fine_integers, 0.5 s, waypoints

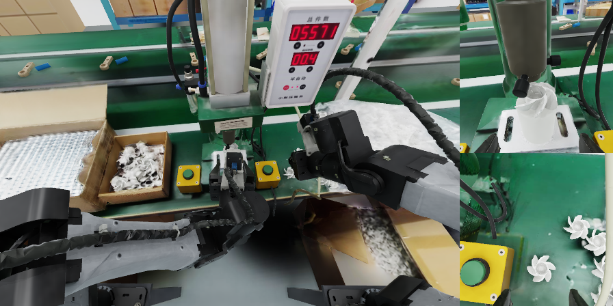R 321 -172 114, 61 12 -79, 20 -98 1, 46. L 300 12 122, 98 1 -18, 0 -100 -4, 63. Camera 47 11 545, 57 1 -82, 1 -100 -1
32138,-17245,11408,-29008,-2992,-10036,4591,30030,1223,12167,-23838,413,-19943,6303

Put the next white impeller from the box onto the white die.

32133,-17252,11412,-29008,-2990,-10036,4666,29567,1525,13242,-23739,259,-20209,6360
